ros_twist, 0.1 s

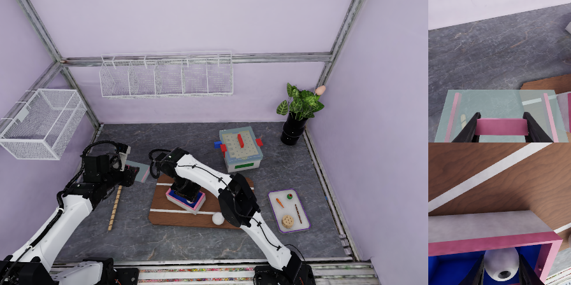R 272 31 60, -7 -13 -99, -50 -86 15, 37. L 349 254 168, 74 -20 -64, -27 -96 -1, 46. Camera -118 -63 881, 64 -1 -77, -2 -100 -1

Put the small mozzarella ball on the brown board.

right_twist: {linear: {x: 0.006, y: 0.009, z: 0.154}, angular: {x: 0.43, y: -0.36, z: 0.01}}
right_gripper: {position: 0.000}
left_twist: {linear: {x: 0.000, y: 0.000, z: 0.000}, angular: {x: 0.00, y: 0.00, z: 0.00}}
left_gripper: {position: 0.001}
